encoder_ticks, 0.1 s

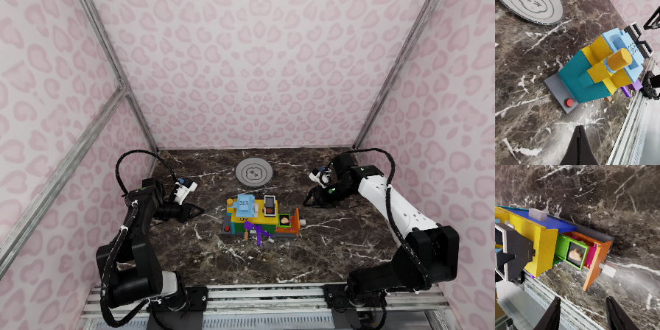R joints 8 82 69 -64 -32 3, 271 -175 173, 9 55 -83, 19 -83 -53, 40. L joints 16 78 54 -64 55 45, 252 233 167, 24 -78 -57, -58 -59 56, 0. Camera -140 64 874, 66 -1 -75, -2 -100 0
2143,2983,2836,1321,1683,2081,40,2232,2934,2665,1318,2678,2560,0

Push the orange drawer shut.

2006,3094,2682,1451,1457,1953,0,2232,2934,2665,1318,2678,2560,0
